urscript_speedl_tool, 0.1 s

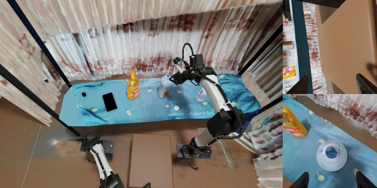R 224 664 581, -47 72 52, 74 0 67, 70. L 59 982 -16, 47 44 77, -11 89 -44, 71. Camera 1385, 2 83 55, 100 -2 0

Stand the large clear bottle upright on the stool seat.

speedl(in_tool([0.013, 0.004, 0.067, 0.00, 0.00, 0.00]), a=5) # right
rq_move(66) # right
speedl(in_tool([0.000, 0.000, 0.000, 0.00, 0.00, 0.00]), a=5) # left
rq_move(61) # left
